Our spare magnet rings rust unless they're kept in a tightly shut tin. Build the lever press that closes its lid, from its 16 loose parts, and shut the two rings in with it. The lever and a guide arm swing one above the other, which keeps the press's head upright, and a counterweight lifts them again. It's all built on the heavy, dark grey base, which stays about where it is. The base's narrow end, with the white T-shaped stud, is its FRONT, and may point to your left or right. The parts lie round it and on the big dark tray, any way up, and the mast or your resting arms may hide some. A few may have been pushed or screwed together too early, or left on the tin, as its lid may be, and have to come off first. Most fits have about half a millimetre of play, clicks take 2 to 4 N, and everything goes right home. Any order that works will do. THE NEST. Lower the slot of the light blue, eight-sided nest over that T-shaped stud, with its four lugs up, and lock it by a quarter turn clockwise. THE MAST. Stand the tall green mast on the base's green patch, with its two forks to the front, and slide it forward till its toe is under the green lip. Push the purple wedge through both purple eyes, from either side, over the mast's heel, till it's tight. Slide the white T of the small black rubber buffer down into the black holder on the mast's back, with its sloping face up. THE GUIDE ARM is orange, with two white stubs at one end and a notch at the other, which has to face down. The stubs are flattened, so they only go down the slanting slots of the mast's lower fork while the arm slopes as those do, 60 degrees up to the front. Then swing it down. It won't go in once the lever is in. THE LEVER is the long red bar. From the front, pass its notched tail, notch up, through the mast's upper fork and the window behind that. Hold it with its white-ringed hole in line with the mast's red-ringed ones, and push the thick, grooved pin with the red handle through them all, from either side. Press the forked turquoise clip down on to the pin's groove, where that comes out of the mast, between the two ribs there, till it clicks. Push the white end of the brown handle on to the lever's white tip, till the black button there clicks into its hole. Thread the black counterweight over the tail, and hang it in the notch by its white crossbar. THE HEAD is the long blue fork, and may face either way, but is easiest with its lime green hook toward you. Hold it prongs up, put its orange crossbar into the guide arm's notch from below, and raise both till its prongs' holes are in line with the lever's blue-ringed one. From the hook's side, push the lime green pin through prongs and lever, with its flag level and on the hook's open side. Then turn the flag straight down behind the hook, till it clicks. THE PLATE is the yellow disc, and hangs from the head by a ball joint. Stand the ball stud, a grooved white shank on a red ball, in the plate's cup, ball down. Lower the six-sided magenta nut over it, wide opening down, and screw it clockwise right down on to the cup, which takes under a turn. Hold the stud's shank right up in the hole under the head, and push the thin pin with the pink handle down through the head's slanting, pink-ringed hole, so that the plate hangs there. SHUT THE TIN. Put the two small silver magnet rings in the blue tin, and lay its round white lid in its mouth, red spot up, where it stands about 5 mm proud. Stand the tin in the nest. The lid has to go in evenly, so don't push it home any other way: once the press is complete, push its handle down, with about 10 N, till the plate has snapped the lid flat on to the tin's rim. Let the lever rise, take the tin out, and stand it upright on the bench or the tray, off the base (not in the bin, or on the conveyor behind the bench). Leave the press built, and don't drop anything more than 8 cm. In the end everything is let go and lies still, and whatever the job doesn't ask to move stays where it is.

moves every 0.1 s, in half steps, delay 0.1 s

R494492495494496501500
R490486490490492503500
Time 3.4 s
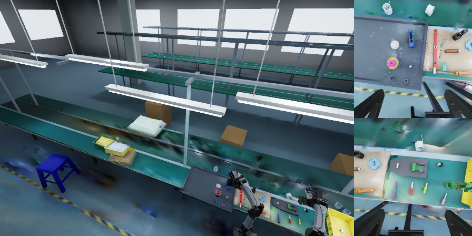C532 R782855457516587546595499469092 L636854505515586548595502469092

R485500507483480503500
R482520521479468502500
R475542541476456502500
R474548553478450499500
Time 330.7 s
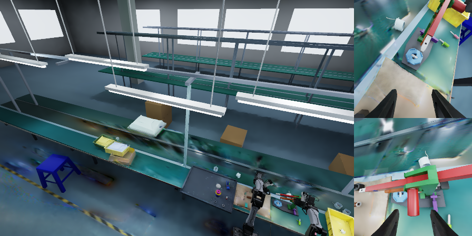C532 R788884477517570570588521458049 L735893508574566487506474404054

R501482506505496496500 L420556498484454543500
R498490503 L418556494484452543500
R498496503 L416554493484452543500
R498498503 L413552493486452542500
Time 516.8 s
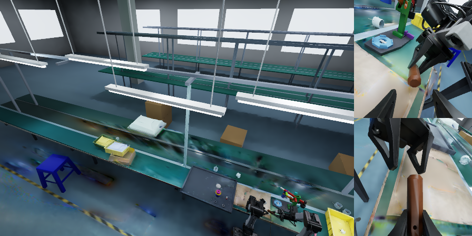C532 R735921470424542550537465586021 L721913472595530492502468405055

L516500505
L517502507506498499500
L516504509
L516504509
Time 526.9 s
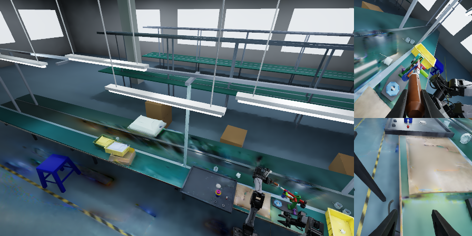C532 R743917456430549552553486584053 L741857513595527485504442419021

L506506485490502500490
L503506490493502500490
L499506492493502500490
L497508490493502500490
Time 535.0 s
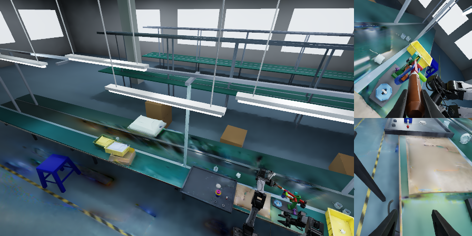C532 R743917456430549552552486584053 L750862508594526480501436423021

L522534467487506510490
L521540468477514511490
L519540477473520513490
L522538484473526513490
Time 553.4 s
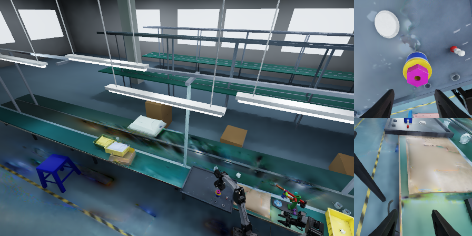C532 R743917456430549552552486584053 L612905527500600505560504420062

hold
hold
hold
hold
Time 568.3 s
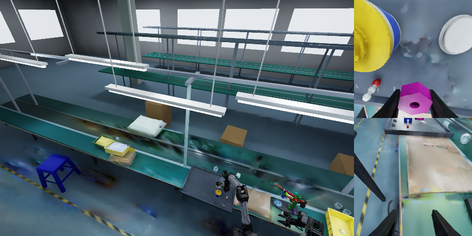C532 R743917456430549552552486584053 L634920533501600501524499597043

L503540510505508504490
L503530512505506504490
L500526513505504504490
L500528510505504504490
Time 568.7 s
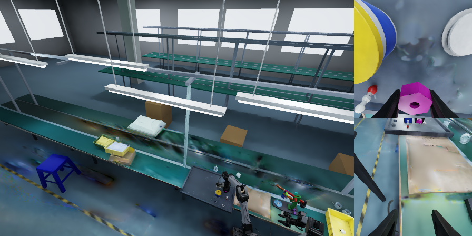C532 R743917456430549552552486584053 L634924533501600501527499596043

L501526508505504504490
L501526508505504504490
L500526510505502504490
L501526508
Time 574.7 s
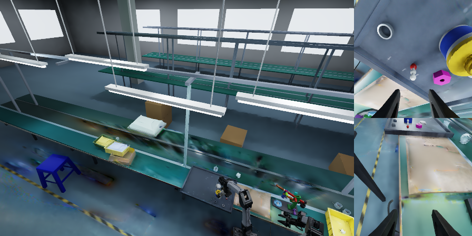C532 R743917456430549552552486584053 L631913512522597508458502591044

L502490507514478495500
L504488508514482495500
L506488509512486497500
L507490508512488497500
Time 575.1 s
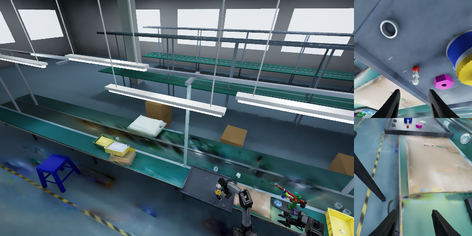C532 R743917456430549552552486584053 L632915512523597509452504588044

L507488508512490497500
L507484508511492498500
L506480509513492500500
L504480508513494500500
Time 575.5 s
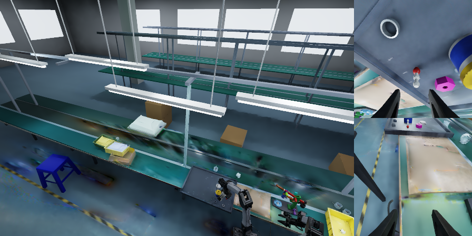C532 R743917456430549552552486584053 L632917511524597509451504587044

L504480508513494500500
L504478508513494500500
L504480508511494498500
L502488507508496499500
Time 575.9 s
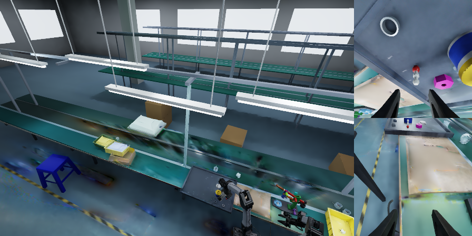C532 R743917456430549552552486584053 L632915512524596512449501586044

L502498504
hold
hold
hold
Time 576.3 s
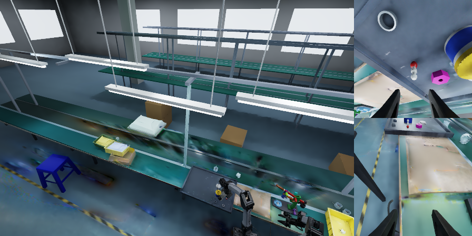C532 R743917456430549552552486584053 L633914513524596516448499586044

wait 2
L500506500
L502512504502502501500
L502518504
L504520505
L502520507
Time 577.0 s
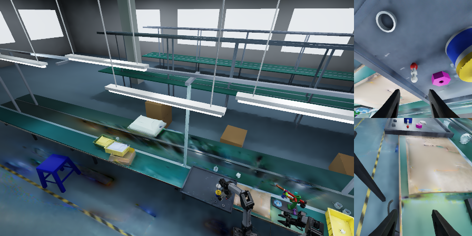C532 R743917456430549552552486584053 L633915513524596516448499585044

L502520507
L502522507
L504524505497500500500
L505526506
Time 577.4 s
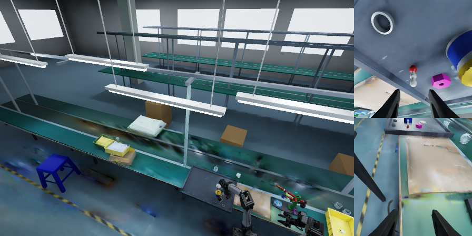C532 R743917456430549552552486584053 L633917513523596517448497585044

L506530505
L508536503
L508538503494500498500
L509540502494500498500
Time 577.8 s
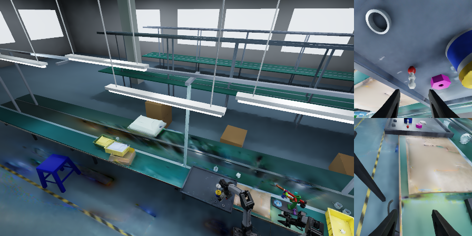C532 R743917456430549552552486584053 L633919514523596518447496585044

L509540502493500500500
L510534500493502500500
L507528500493502500500
L504526501493502500500
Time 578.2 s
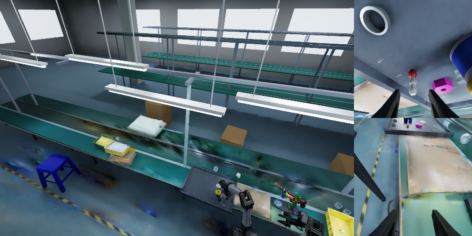C532 R743917456430549552552486584053 L634921514523596518447497585044

L504524498493502500500
L504524498493502500500
L504522498493502500500
L503518500
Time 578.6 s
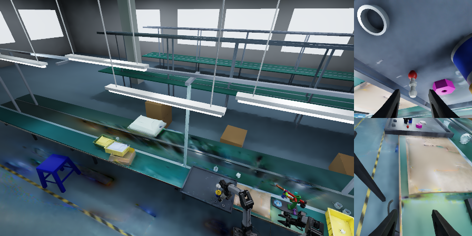C532 R743917456430549552552486584053 L634922514524596517447498585044

L500510500
hold
L496498502
L496498502
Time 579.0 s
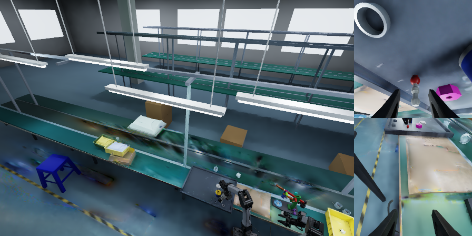C532 R743917456430549552552486584053 L635924513525596515448500585044

L496498502
L496498502
L498498503
L498498503
L499498502
L499498502
L499498502
L499498502502500501460
L499498502502500501460
L499498502502500501478
L499498502500500500490
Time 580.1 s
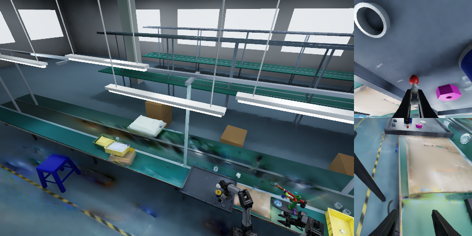C532 R743917456430549552552486584053 L634924513524596515448500585011

L499498502500500500490
L499498502500500500490
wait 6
L501496496
L501490496
L502484494
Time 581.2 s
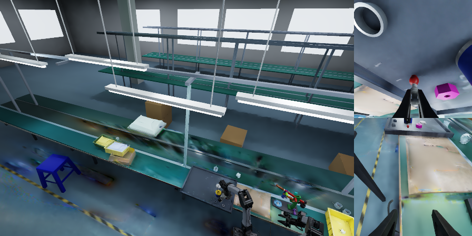C532 R743917456430549552552486584053 L634924514524596516448499585011

L503478492
L502472487494500498490
L502464484494500498490
L498450486494500498490
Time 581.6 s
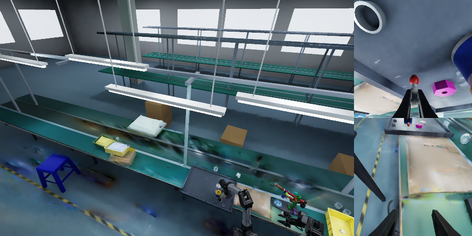C532 R743917456430549552552486584053 L634922515524596516448499585011

L493442482494500498490
L475424497497500498490
L461416506498502499490
L439420515501500498490
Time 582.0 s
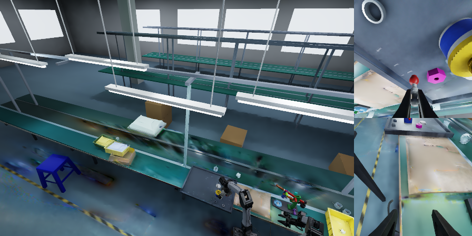C532 R743917456430549552552486584053 L632912518523596517448498585011

L432444512497502498490
L443472500492502494490
L458488494492504494490
L473492490492504494490
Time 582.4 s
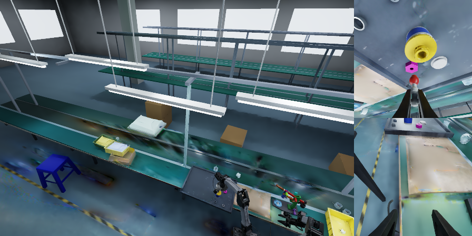C532 R743917456430549552552486584053 L620901525520595522446492584011

L484494488494504495490
L484498491495504496490
L483504490496502495490
L482506491
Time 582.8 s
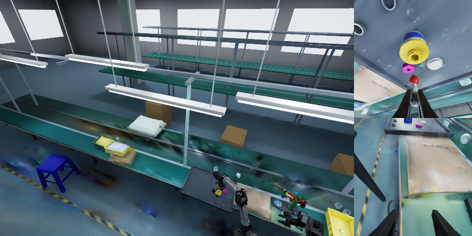C532 R743917456430549552552486584053 L617900526521596521447493585011

L480508493
L488506493
L493510490
L497514488
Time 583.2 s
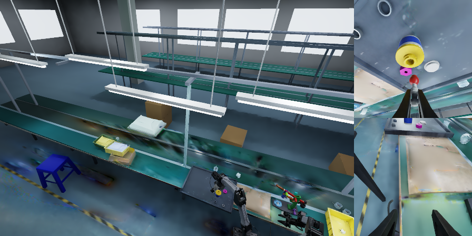C532 R743917456430549552552486584053 L614901527520596521447493584011

L495518486
L497518488
L498518486
L500518487
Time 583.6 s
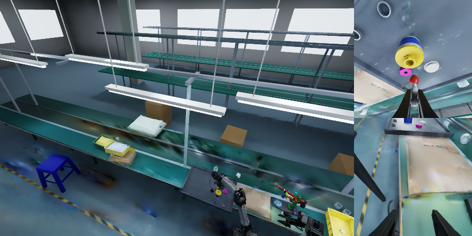C532 R743917456430549552552486584053 L613901527520596521447493585011

L500518487
L500518487
L500518487
L499514492
L500508497
L503502502
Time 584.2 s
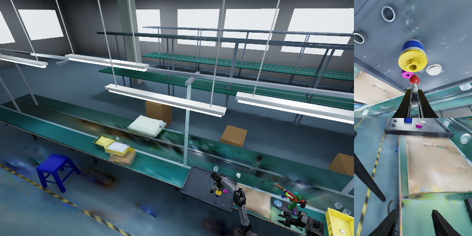C532 R743917456430549552552486584053 L613903525521596519447495585011

L506502502
L503502502
hold
hold
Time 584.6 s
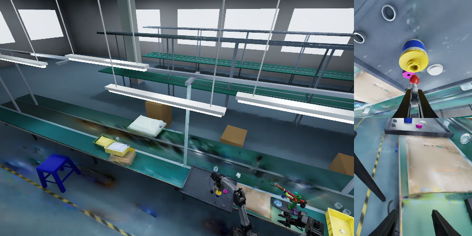C532 R743917456430549552552486584053 L613903525523596519447496585011

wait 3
L500502500
L500504500
L500506500
L500508500498502499490
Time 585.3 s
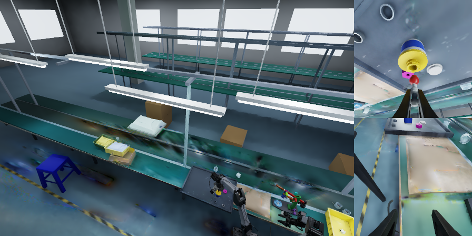C532 R743917456430549552552486584053 L613903525523595520447495585011

L498508499
L500508497
L498506499498500499490
L500504500
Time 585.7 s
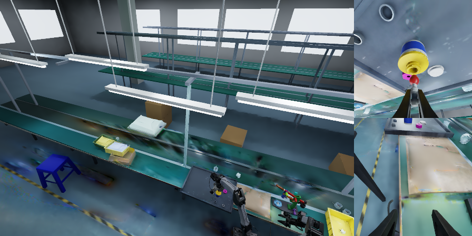C532 R743917456430549552552486584053 L613905525524595519448496585011

L501506498
L500506500498500499490
L501508498
L501508498497500498490
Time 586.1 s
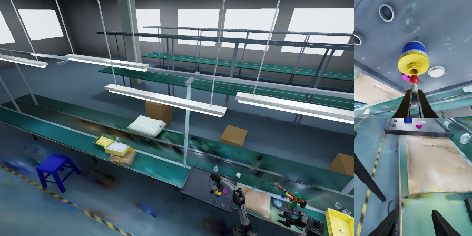C532 R743917456430549552552486584053 L613906525524595518448497585011

L500508500
L500508500
L500506500497502500490
L502502501
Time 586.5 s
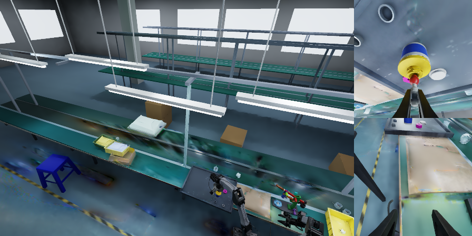C532 R743917456430549552552486584053 L613908525525595516448499585011

L502502501
L502502501498502499490
L502504501
L502506501
